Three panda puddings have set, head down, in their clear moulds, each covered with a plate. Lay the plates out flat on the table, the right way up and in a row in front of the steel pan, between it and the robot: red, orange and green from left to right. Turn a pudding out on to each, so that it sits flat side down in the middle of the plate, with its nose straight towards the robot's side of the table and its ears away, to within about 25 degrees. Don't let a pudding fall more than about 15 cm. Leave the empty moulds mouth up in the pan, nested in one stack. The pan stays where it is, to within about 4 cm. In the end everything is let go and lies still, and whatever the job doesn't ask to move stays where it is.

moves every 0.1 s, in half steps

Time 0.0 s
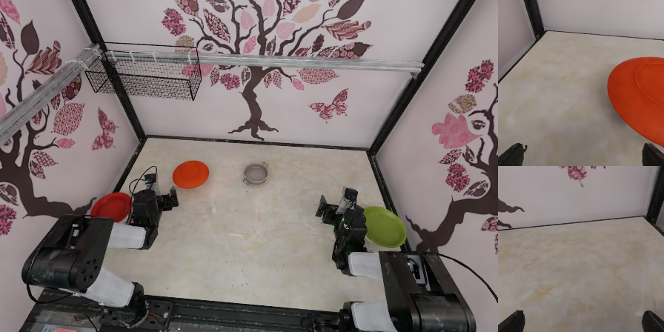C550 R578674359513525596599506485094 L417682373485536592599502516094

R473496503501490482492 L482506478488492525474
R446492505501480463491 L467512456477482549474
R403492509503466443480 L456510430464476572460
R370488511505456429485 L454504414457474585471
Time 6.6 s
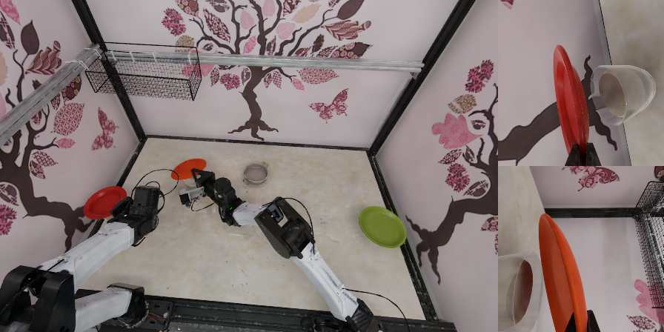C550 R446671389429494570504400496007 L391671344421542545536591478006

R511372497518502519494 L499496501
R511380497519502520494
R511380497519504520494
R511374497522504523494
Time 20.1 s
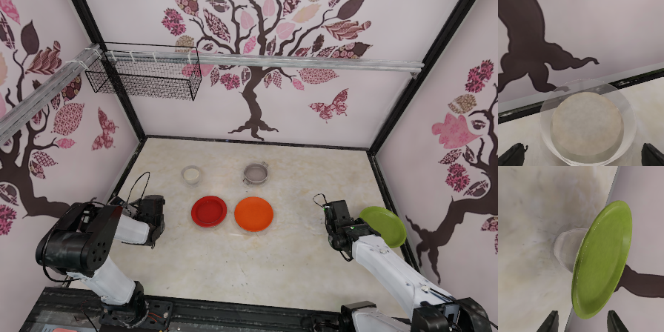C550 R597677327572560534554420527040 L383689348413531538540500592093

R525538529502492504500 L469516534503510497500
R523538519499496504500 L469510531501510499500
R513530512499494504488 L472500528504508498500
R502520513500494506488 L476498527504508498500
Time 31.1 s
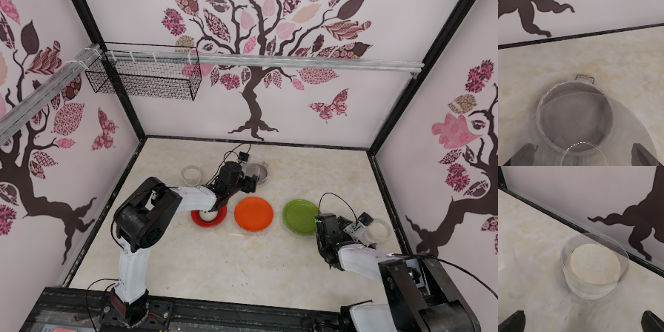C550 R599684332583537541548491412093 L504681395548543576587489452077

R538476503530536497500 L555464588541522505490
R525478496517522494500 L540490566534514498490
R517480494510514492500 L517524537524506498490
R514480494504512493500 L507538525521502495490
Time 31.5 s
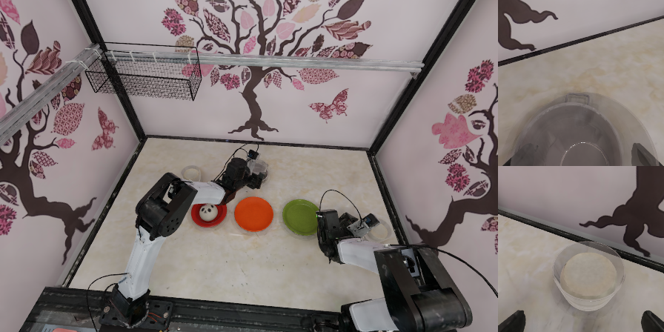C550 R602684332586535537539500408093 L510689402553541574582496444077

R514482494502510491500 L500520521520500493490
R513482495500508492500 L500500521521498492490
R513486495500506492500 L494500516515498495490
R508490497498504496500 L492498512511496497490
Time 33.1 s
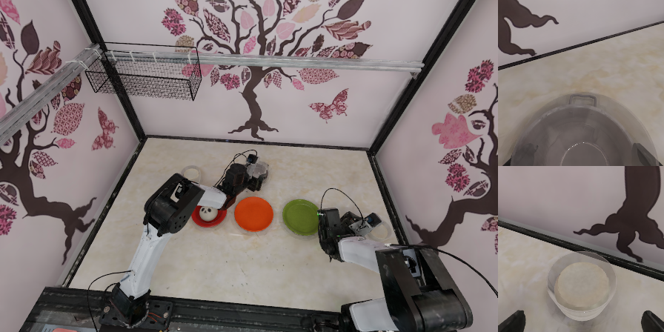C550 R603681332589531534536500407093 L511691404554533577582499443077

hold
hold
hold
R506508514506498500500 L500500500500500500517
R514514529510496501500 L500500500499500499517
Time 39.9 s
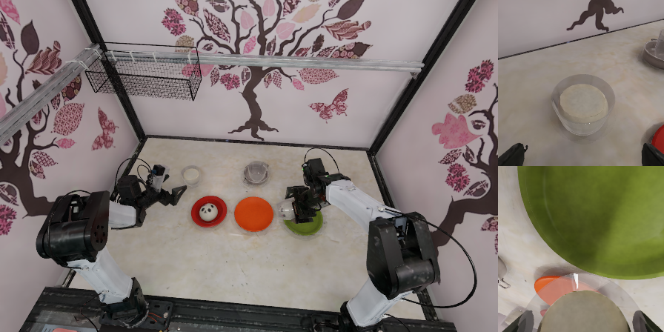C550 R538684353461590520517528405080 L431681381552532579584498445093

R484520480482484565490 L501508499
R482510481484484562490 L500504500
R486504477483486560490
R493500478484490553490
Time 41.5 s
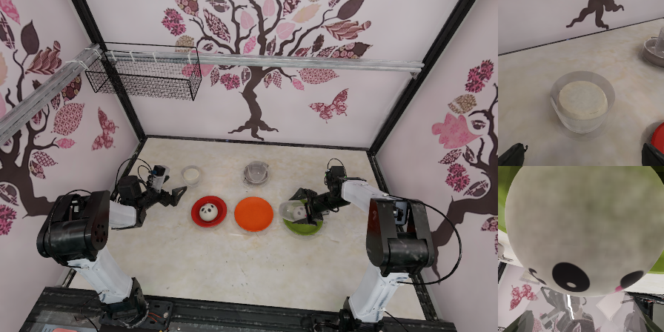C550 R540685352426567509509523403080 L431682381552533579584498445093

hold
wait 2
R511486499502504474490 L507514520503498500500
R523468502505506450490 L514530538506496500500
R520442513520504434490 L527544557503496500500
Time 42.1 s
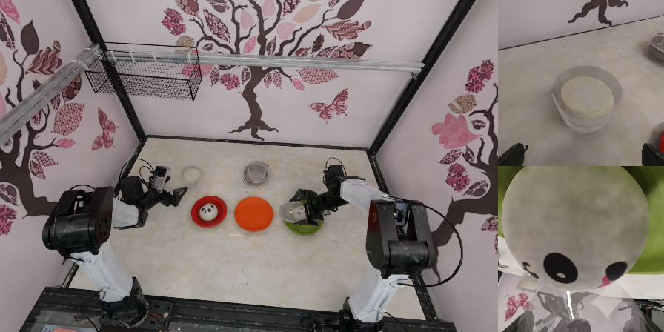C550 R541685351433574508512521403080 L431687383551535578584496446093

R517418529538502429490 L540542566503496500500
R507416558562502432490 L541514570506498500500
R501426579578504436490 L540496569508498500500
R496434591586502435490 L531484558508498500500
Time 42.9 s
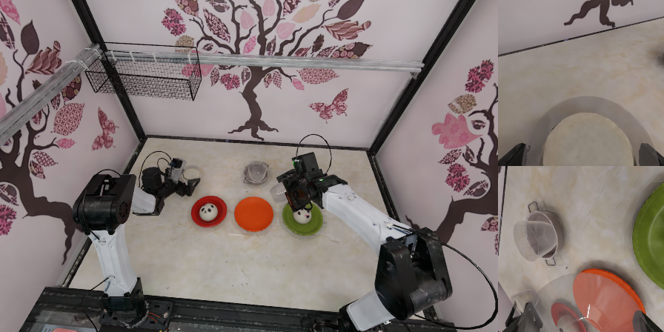C550 R532668365475580555548560435080 L440691397552533579584498446088

R480406593598484440490 L506500503
R474408590595474441490 L506500503501500499480
R471412588592468441490 L504500501501500499480
R471428585586462438490 L504500501501500499490
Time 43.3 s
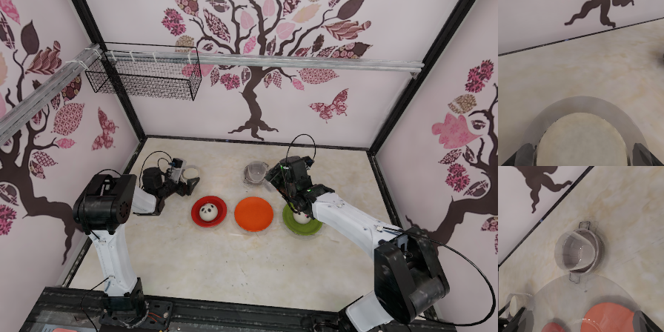C550 R526662374480560577573561471080 L440691398552533579584498446079

R468444582578458436490 L503500500500500500491
R467456578572454433490 L503484497497500500491
R461454573571450435490 L501466493492500500491
R461462570565446438490 L501434496496500499490
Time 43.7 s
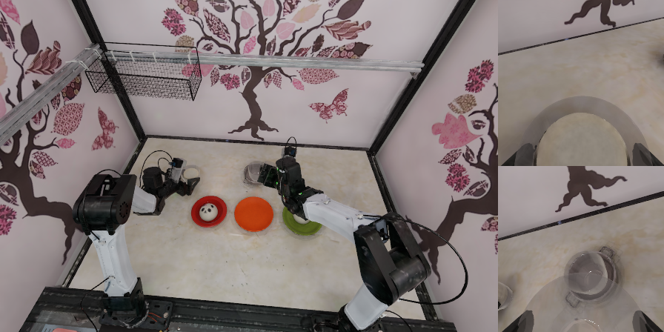C550 R520662383474546585592538508080 L441691397551535578584496446079

R461470567561446439490 L500404500503500500490
R461474581553454448490 L500410506508502500490
R453464598549462458490 L500432506508502500490
R448460607543474474490 L500464500
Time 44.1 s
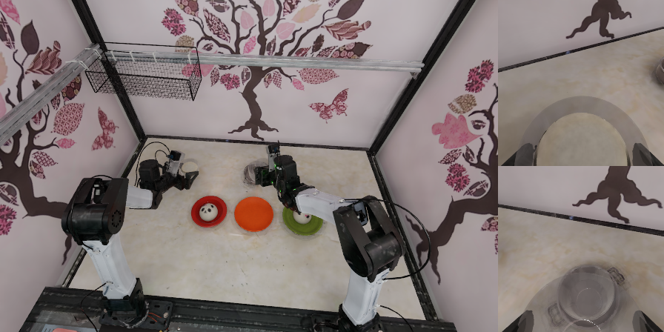C550 R514668393464542583593510535080 L441682398551534579584497446079

R451470601535482486490 L501478496
R468494574531492496490 L500474497
R485516549528498502490 L501472499
R498532528523502505490 L500470500507502501490
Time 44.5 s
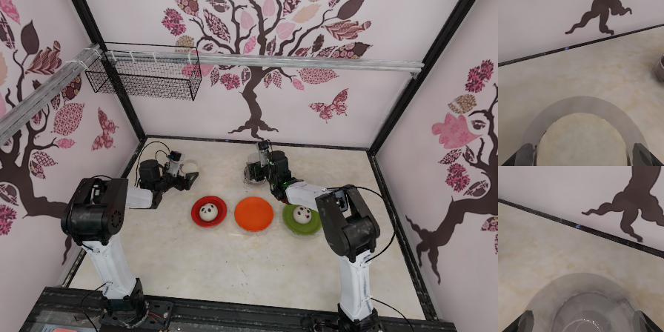C550 R508673403460538583590502543080 L441682398551535578584496446079

R502538521520504505490 L501472501507502501490
R506534514516504504490 L500480500
R508530512513506504490 L500494500
R508508512512506505490
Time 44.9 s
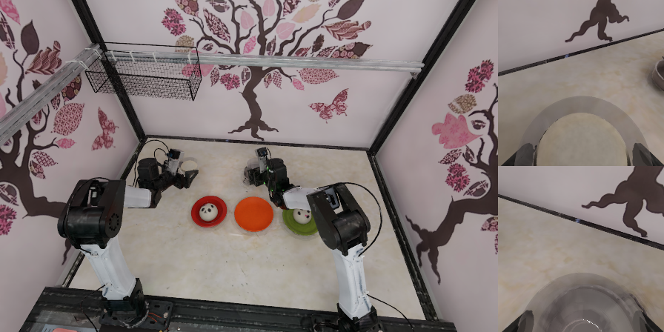C550 R507681403459535584590501543080 L441679398552533579584497446079

R508504510509506502490
R509504508506506503490
R510502507506506503490
R509502505506506503490
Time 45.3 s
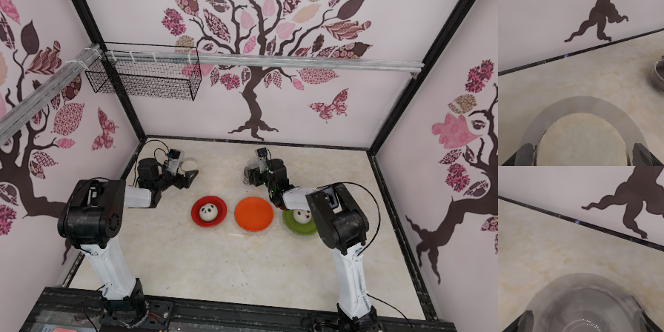C550 R507681404459534585590501543080 L441679397552533579584497446079

R509502505506506503490
R507502507504506501490
R506502505
R507500504
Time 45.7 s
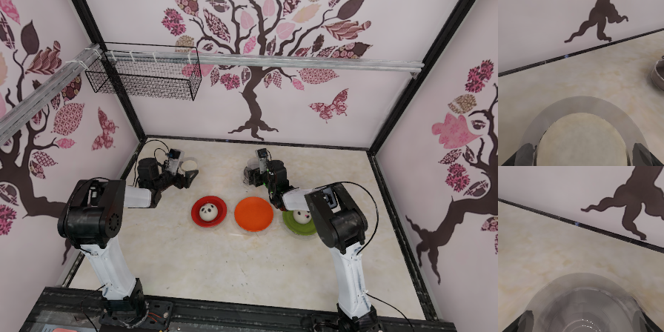C550 R507681404459532585590500543080 L441679398552533579584498445079

R506500503
R506500503
R504500501
R504500501
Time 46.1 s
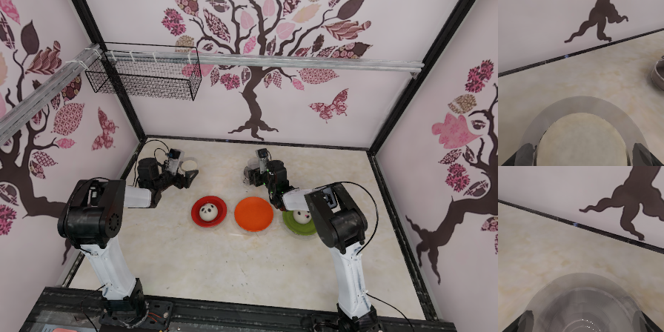C550 R508681404460532586591500542080 L441679398552533579584498445078

hold
hold
hold
R500500500500500500515
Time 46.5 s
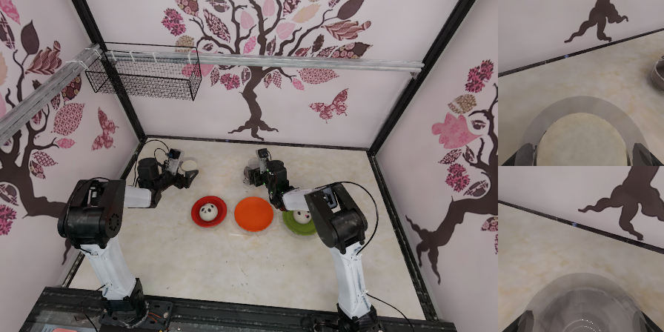C550 R508681404461532586591500541081 L441679398552533579584498445078

R500500500500498500515
R500500500500498500512
hold
R505482477497498500500 L512504484480482492490
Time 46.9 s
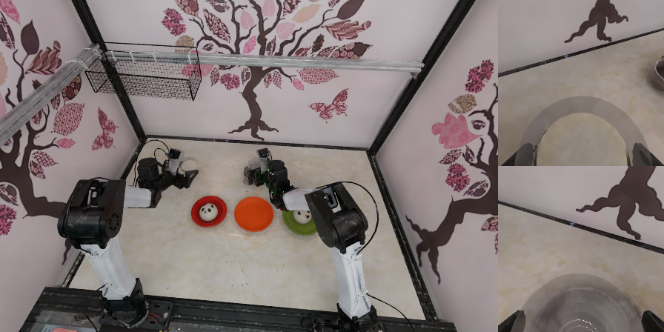C550 R509682404462533586591500541093 L441679398552533579584497446078

R512466457 L523506466461464483490
R531452428487498496500 L551494433442448477490
R540420415484500496500 L571478402434438475490
R569432386460506488493 L583480386430432476490
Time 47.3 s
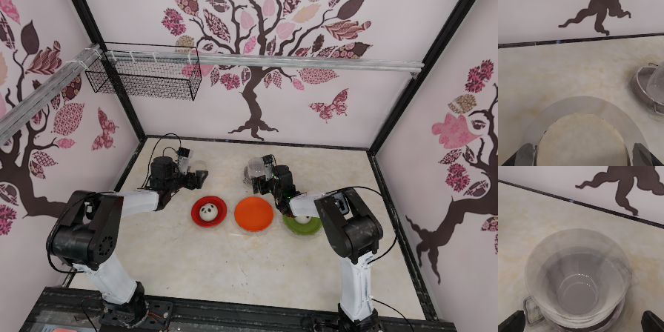C550 R515681393464544582592500540092 L455673388543546578590480462078

R596472360433510479493 L580498380424430479490
R613508341414514473495 L575522379419430482490
R621530329405514470500 L573526382419432488490
R621532320404514469500 L571526381419434491490
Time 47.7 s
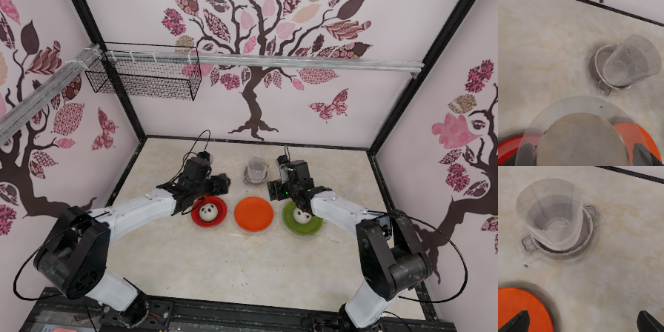C550 R531677374476572565595502532087 L477669371534567566592462490078

R617518322405512470500 L572522379421438495490
R609492339415512474500 L574534383418440501490
R604478354424512477500 L573552382415444507490
R583474386441510484500 L577568380414452511490
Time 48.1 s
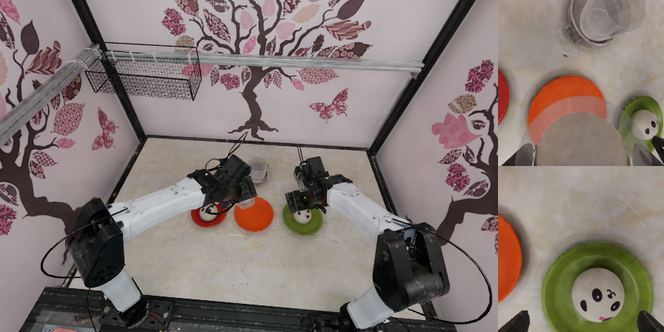C550 R549679355492594533598500522087 L499668356529584546588458520078

R563474414458506489500 L581572379414460511490
R534474445476500494500 L586576389414474502490
R514474464487496496500 L589578397415484495490
R500474479496496499500 L548572427414492487490
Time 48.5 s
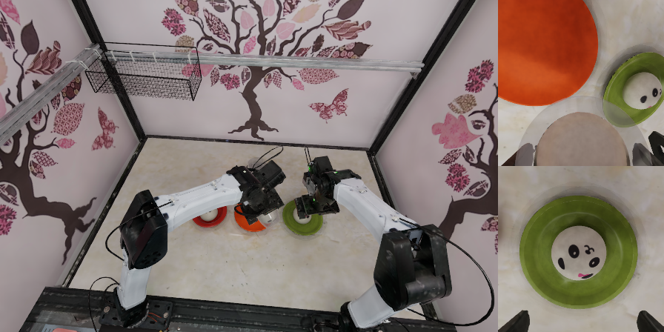C550 R555679348497598519598500518087 L519676343532594514585465540078

R498474487 L512562451417498478490
R497472492 L478548477424498477490
R495472493 L467536494430496476490
R496474496 L467532492435500479490
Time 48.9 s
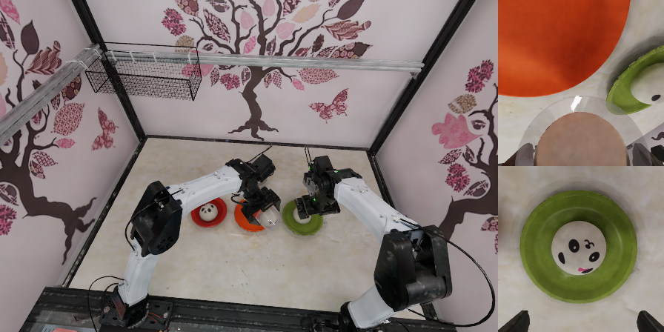C550 R555677347497598519598500519087 L518682344545588486578469554078

R497480497 L474530481437504480490
R500490497 L478518477441506479490
L478508480444506478490
L477508490448502483490
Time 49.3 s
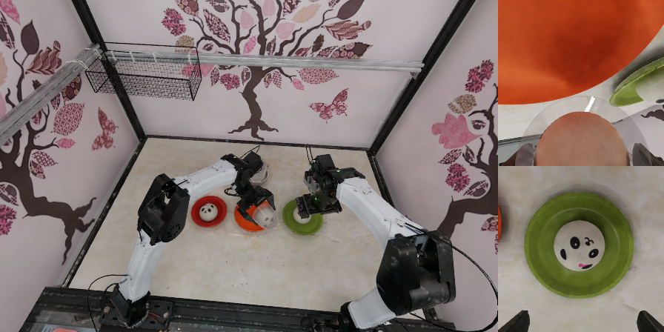C550 R555675347497598520598499520087 L516684346555576467575471559078

L474514498453500487490
L477514490463500493490
L481512477470500500490
L484504470478500504490
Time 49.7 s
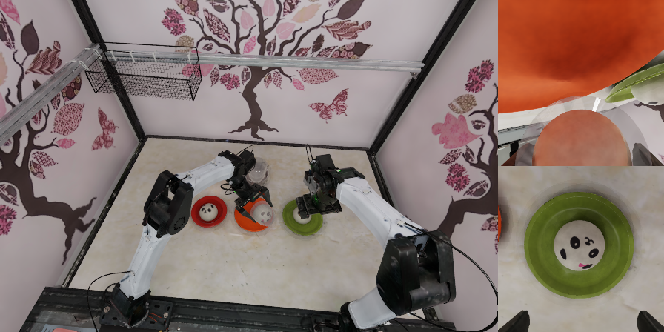C550 R555675347497598520598499520087 L515686349560569460573472563078

L489502471480500504490
L487504472482500505490
L487506472482500508490
L488508475485500508490
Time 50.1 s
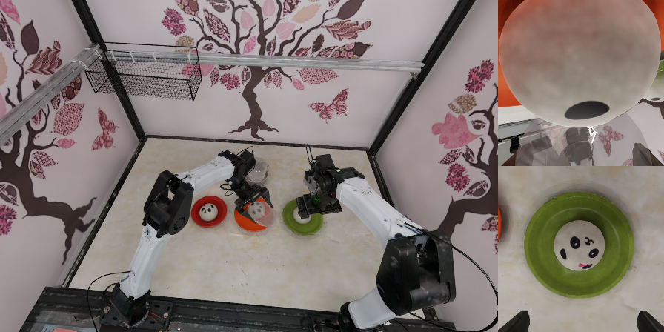C550 R555675347497598520598499520087 L514685348560567458573474563078

L488508481488500508490
L491510489490500505490
L494510492494500503490
L498510496
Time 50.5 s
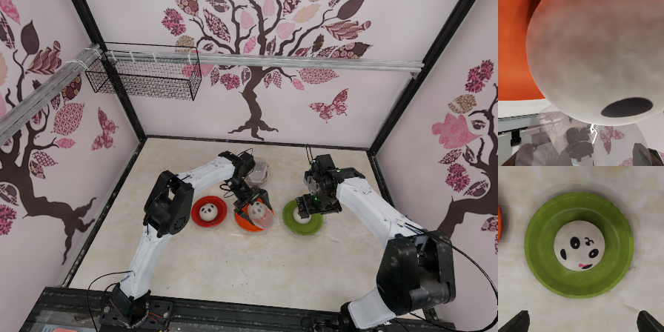C550 R555675347497598520598499520087 L513686346559567454574479564078

L499506499
hold
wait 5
R500506503496530504500 L495484509519498515490
R500512506492562506500 L487466515538498532490
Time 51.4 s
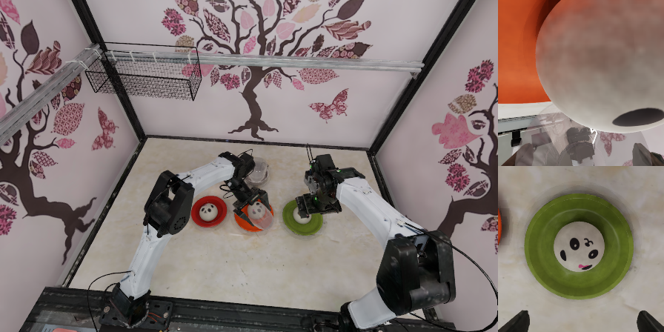C550 R555675347497598520599501514087 L512687346557569455574481564078

R498520511488598510500 L483436530558498537490
R495526517484624512500 L486396542577498535490
R492530520481636512500 L496360570597502518490
R494530519481640509500 L499350593611504509490
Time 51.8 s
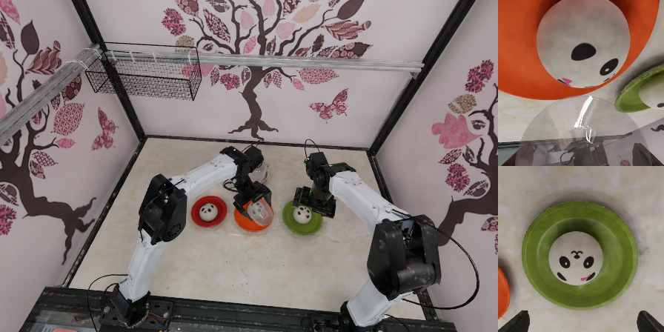C550 R554679351499599514592507461087 L512679349543587478580474554078

R492530520481640509500 L499356608616504503490
R491528522481638509500 L501364615619506503490
R492536517482626508500 L502368610619510503490
R494544513480612507500 L505366607618512505490
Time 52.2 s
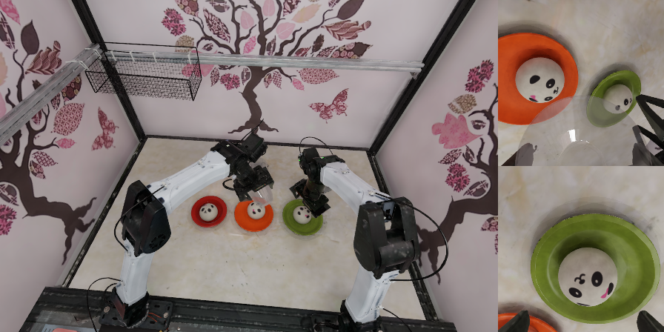C550 R553684356500600508551507414087 L512665360541590518584456530078

R497560506485582505500 L508366607621518504490
R498570509490558505500 L509364609621522504490
R501570499493534502500 L509370606622528506490
R504570487490520499500 L512370606622532506490
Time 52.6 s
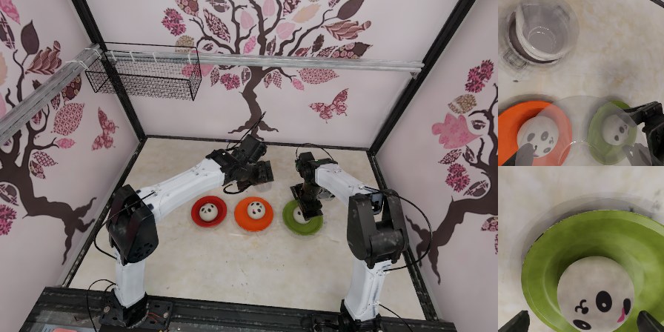C550 R551692357499600504526505404087 L512660371541577548590456495078

R505554483489512498500 L512374603622534509490
R505534488491508498500 L509370603622536511490
R504520490494504497500 L506378600618536510490
R505516488494504497500 L496384602612534511490
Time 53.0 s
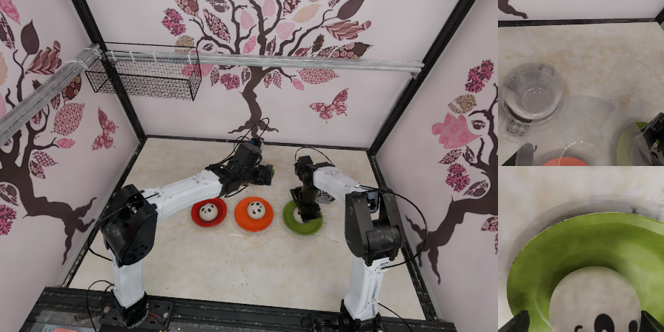C550 R551696357499600504524504403087 L513661381548559565587476458078

R505516486491504498494 L492400612596528504490
R506516484491502498494 L497420619578522501490
R505514486491502498475 L501454617561512496490
R505512486491502498478 L502484607545506495490
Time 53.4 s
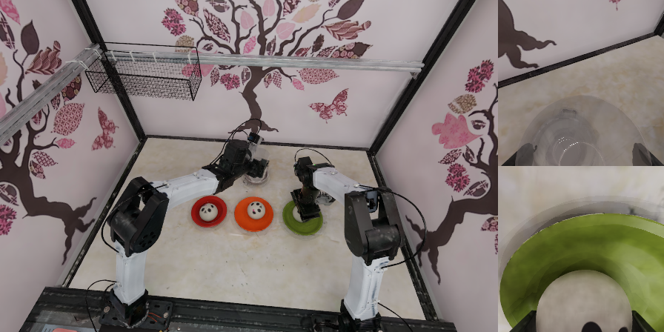C550 R552697357499600502523503403066 L510663397552544573583494444078

R504496490494502497488 L506494573538502491490
R504482490 L511490548535500486490
R503480494499468499500 L510490531530500484490
R501480499501438499500 L507504522526498486490
